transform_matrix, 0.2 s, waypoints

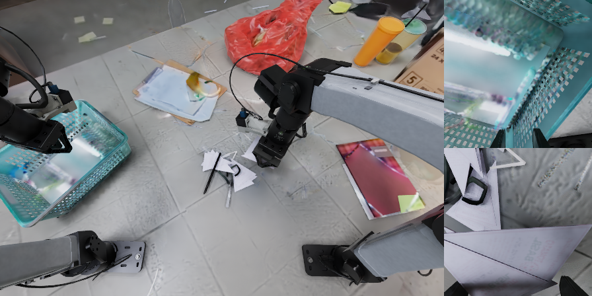R 262 -119 93, -12 10 -99, 84 -53 -15, 78. L 243 403 154, 3 1 -100, -20 -98 -1, 25. Camera 58 7 558, 43 0 -90, 2 -100 0
right matrix: 0.536 0.835 -0.122 0.262 0.844 -0.528 0.096 -0.119 0.016 -0.155 -0.988 0.093; gripper: 0.078
left matrix: 0.979 -0.203 0.026 0.243 -0.203 -0.979 0.005 0.403 0.024 -0.010 -1.000 0.154; gripper: 0.025

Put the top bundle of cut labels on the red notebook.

right matrix: 0.543 0.832 -0.115 0.251 0.840 -0.537 0.080 -0.165 0.005 -0.139 -0.990 0.088; gripper: 0.074
left matrix: 0.981 -0.192 0.017 0.237 -0.191 -0.981 -0.020 0.356 0.021 0.016 -1.000 0.145; gripper: 0.026
